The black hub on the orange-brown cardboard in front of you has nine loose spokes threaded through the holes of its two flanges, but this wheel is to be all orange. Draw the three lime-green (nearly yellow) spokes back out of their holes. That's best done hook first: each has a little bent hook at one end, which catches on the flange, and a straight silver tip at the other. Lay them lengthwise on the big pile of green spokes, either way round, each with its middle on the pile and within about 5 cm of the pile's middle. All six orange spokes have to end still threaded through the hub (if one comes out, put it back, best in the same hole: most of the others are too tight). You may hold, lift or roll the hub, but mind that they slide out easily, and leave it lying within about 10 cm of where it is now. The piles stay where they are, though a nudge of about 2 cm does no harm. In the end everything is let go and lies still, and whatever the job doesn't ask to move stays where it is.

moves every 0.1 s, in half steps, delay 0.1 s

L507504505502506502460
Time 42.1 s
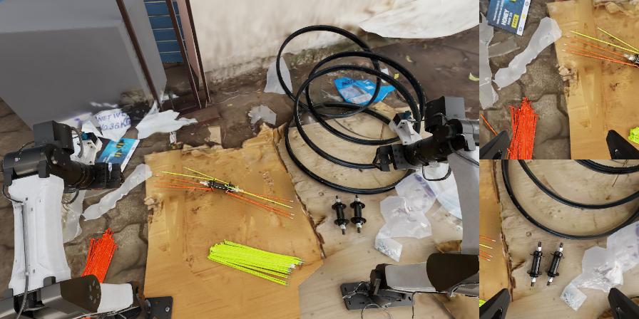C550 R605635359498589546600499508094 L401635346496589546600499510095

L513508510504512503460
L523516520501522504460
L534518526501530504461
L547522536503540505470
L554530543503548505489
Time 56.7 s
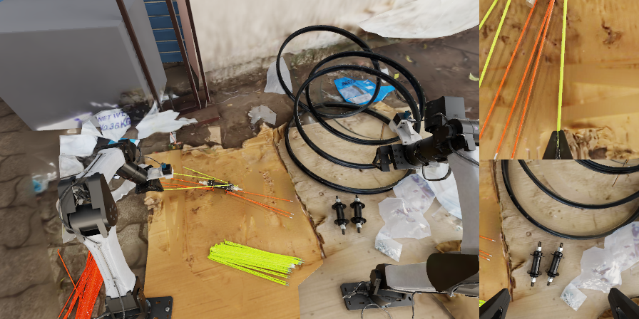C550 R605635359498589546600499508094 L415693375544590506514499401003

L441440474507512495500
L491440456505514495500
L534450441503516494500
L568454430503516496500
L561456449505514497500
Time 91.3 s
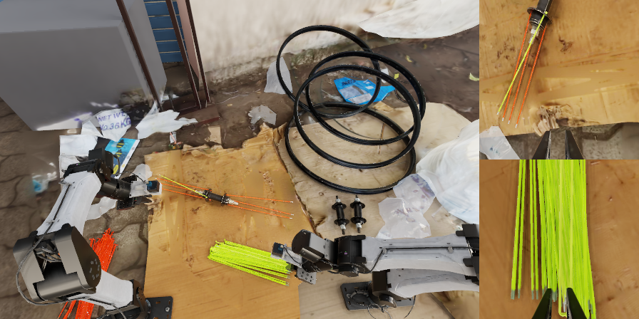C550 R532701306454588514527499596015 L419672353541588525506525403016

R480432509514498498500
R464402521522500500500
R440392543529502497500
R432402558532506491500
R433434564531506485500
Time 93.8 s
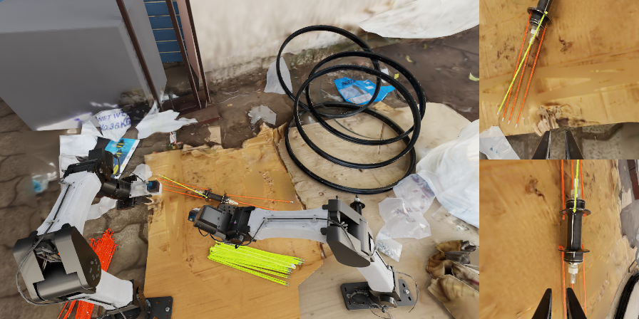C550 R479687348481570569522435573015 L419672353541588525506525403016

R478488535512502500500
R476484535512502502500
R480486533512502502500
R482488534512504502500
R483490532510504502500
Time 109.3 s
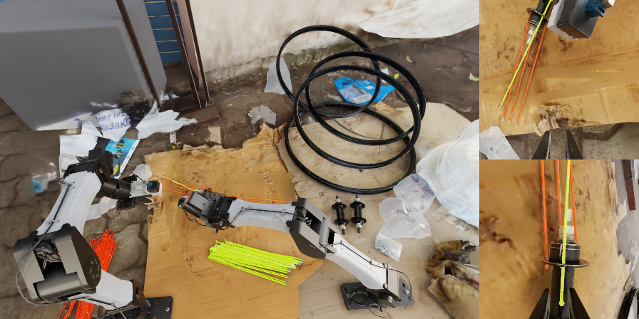C550 R467696367483566573521430568019 L419672353541588525506525403016

R495498505
R495500505
R497500506
R497500506501500504495
R497500506501500504495
R497500504502500502493
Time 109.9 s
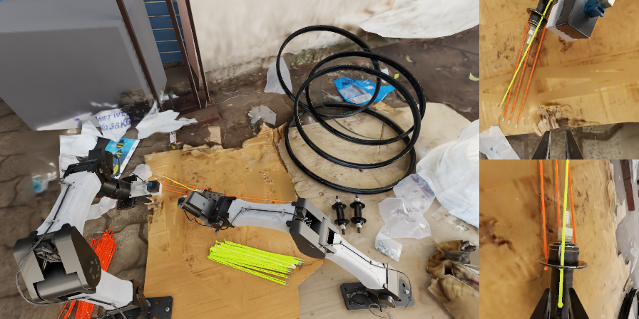C550 R466696367482565574522430567015 L419672353541588525506525403016

R500504502500500500494
R502504502500500500495
R502504502500500500495
R502504502500500500495
R502504502500500500495
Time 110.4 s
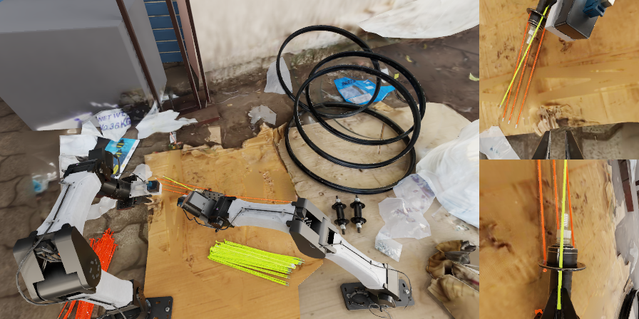C550 R466696367482565574523429567002 L419672353541588525506525403016

R502504502
R502506500
R500506500
R502506500500500498506
R502506498
R502506500
R502506500
R502506500
R502506500
R502506500
R502506500
R502506500
R502506500
R502506500
R502506498
R502506498
R510492487505512505508
R518478477512524512500
R528490466516536515500
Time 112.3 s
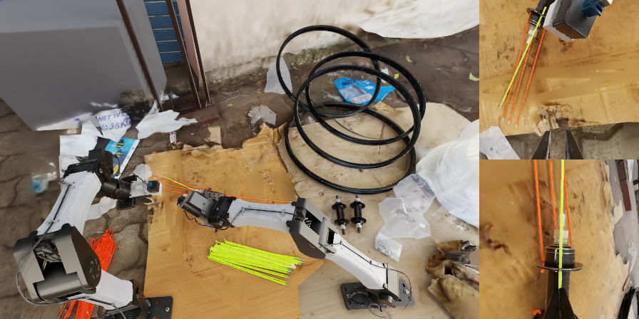C550 R467695367484563576526428564002 L419672353541588525506525403016

R533504459518540515500
R537486457517538519500
R539472458517532521500
R539472456507522521500
R542468454496512524500
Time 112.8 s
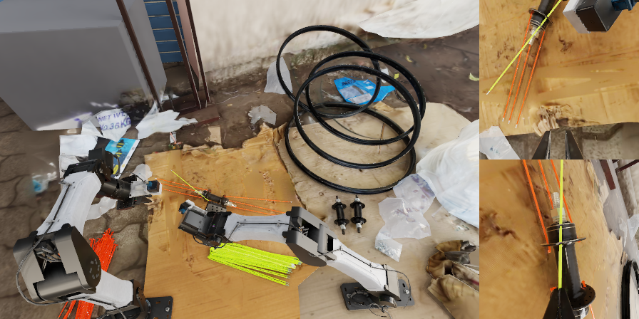C550 R471697358493554584542425551002 L419672353541588525506525403016

R549462459485506530500
R548458463476504537500
R548456467471500544500
R543456470466498547500
R541458472464496549500
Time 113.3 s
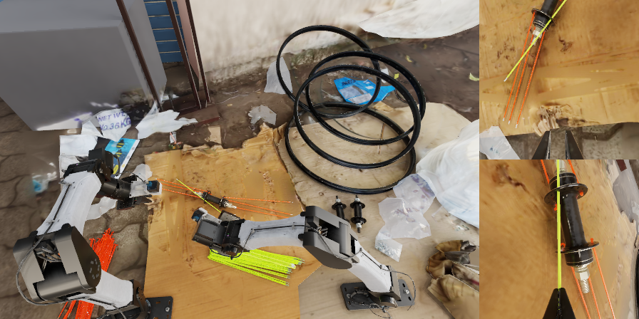C550 R484698349488564576549437561002 L419672353541588525506525403016

R535458473464494549500
R535458473462492549500
R533458471462490549500
R531458469462488549500
R530458464460488548500
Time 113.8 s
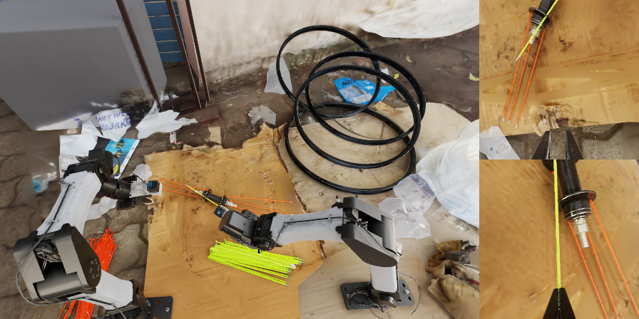C550 R497697344473576560556462573002 L419672353541588525506525403016

R527458460460488548500
R525460455460490546500
R529460448464492545500
R534460441469496542500
R541462436479498531500
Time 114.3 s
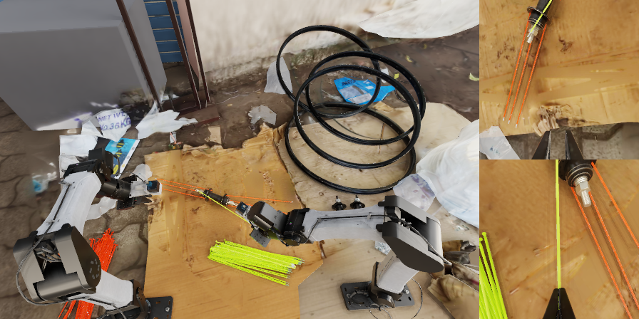C550 R508696337458581541558490581002 L419672353541588525506525403016

R545464436488498524500
R544466442493498517500
R546460441496492514500
R546454439496486512500
R543456444494486509500
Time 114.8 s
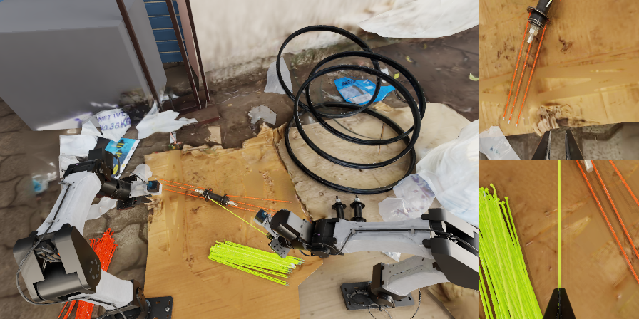C550 R520691326452580537557496582002 L419672353541588525506525403016

R547464437493480505500
R552470429494474501500
R554476428494472499500
R554500426494468499500
R552522429494468497500
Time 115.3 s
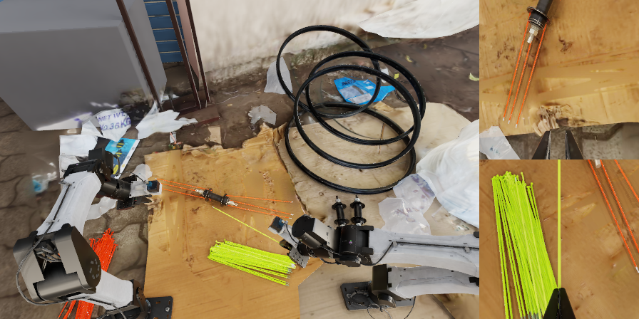C550 R529685317446578531548498588002 L419672353541588525506525403016

R550540429494470497500
R531524448494476499500
R512520463495480503500
R500520478497482506500
R499528480497482506500
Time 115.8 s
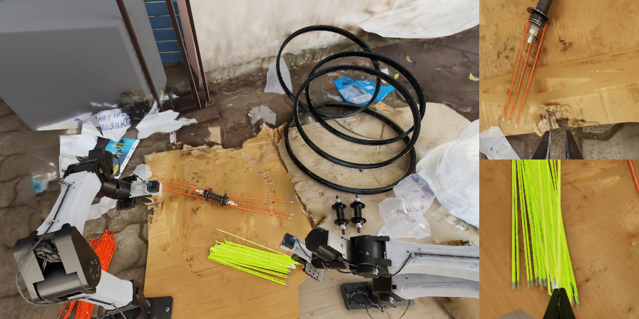C550 R536693309448582523536497593002 L419672353541588525506525403016

R495522481497484508500
R488512484496484512500
R488506488498486512500
R487504490498488512500
R488504488498488512500
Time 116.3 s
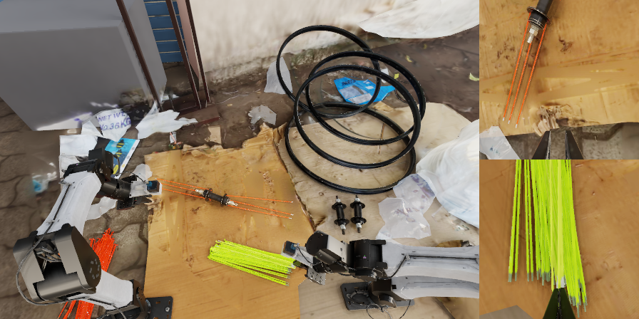C550 R538698307447583519530497595002 L419672353541588525506525403016

R489506490496490512500
R489504490496490510500
R487498490496492510500
R487492490498494510500
R487490492498494512500
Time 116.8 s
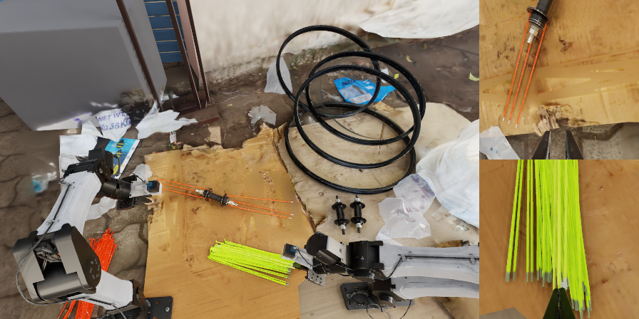C550 R538701306447583517528498596002 L419672353541588525506525403016

R491490492496494510500
R491490492496496510500
R491488491496496510500
R491488491496496510500
R491490491496496510500
R491490491496496510500
R491490491496496510500
R491490491496496510500
R491488491496496510500
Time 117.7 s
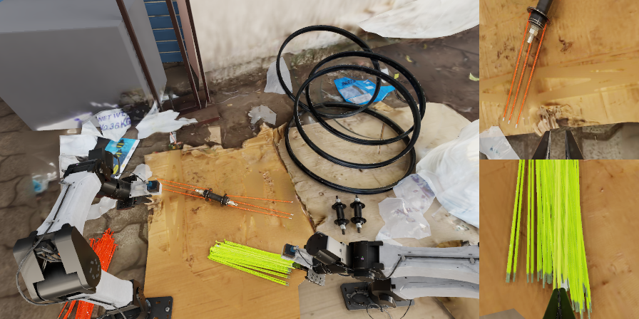C550 R537701306446582517527498596002 L419672353541588525506525403016

R491488492499496508500
R492490497499498506500
R494494497
R494494497
R494494497
R494494497
R494494499
R494494499
R494494499
R494494497
R494494497
R496494497
R496496497
R496494499499498504514
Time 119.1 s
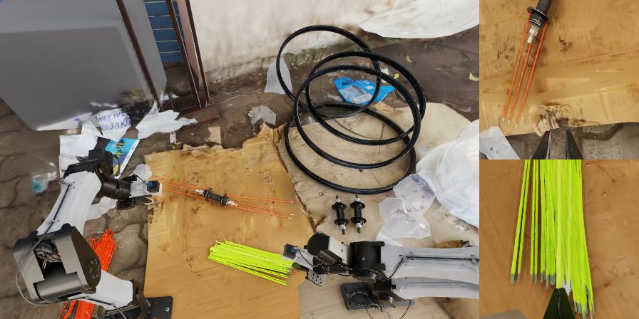C550 R537700306444581516526499597002 L419672353541588525506525403016

R496494497499498504514
R496496497499498504509
R496496497
R498496498
hold
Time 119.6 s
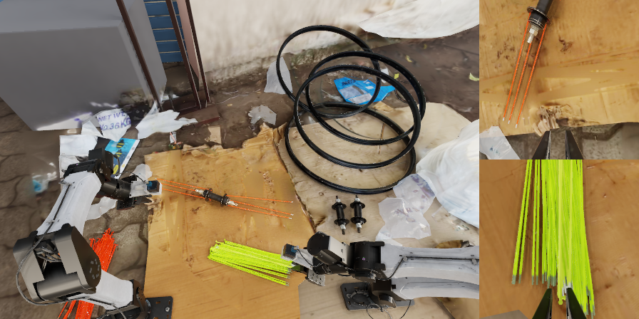C550 R536700306443581516526499597015 L419672353541588525506525403016

R500482500
R500468500
R503444507
R502420512
R506398523
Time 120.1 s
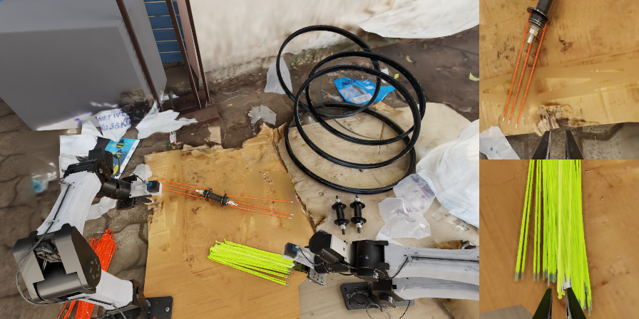C550 R536694307442580516526499596015 L419672353541588525506525403016

R514394525
R524396524497496493500
R529400521495494491500
R525436506495492491500
R521476493493492491500
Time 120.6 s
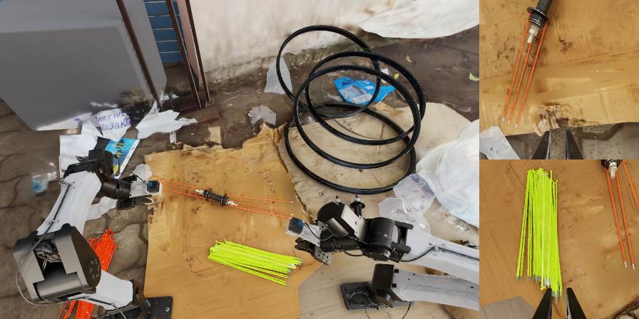C550 R537671316440577520529498596015 L419672353541588525506525403016

R517506482493492491500
R513508484493494493500
R506502489497496495500
R503498492
R503498494
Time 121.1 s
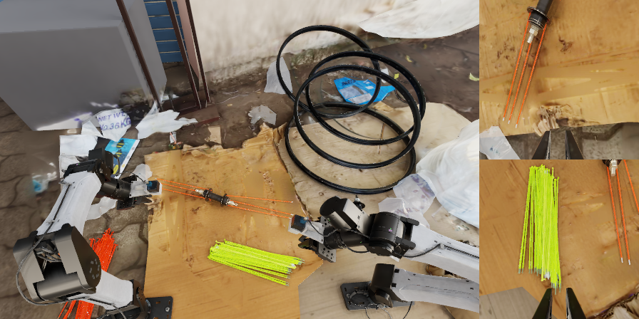C550 R539672314442580517527499596015 L419672353541588525506525403016

R503496494
R503496494
R503496496
R503496496
R503496496
R501496496
R501496494
R501496494
R503496496
R503496496
R503496496
R503496496
R501496496
R501494496
R501494496
R501494496
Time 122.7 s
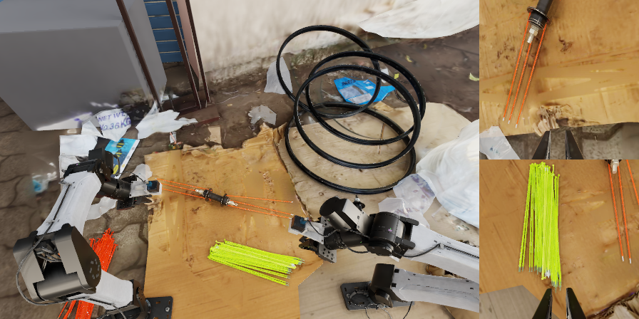C550 R539673314443581516527499596015 L419672353541588525506525403016

R499494496
R498494498
R500494498
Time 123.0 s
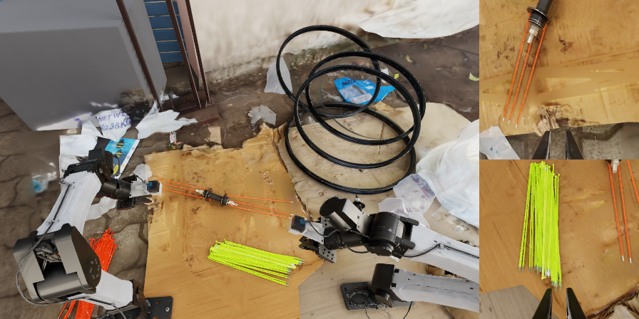C550 R539673314443581516527499596015 L419672353541588525506525403016

done
